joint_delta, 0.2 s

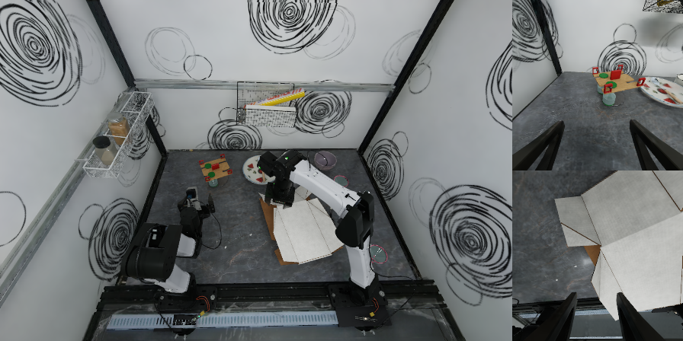R joints 43 119 118 -88 -3 56, 285 -22 171, 0 5 -100, -21 -98 -5, 53. L joints -4 88 10 68 -9 -3, 357 300 116, 98 8 -18, 9 -100 3, 91. Camera -138 82 884, 64 -3 -77, -2 -100 2

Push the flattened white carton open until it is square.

R502511505497503501492
